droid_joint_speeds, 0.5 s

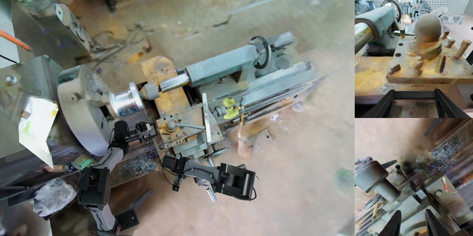R joints 54 98 45 -35 -5 -88, 135 -87 1063, -6 8 -99, 62 79 3, 37. L joints -25 129 70 23 59 33, 381 -24 1125, 0 -95 -32, -100 0 1, 61. Camera 172 -91 2098, 23 -7 -97, -35 -94 -1

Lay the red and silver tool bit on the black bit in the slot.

[0.16, 0.47, 0.32, 0.18, 0.42, -0.17, 0.58, 0.00, 0.00, 0.00, 0.00, 0.00, 0.00, 0.51]
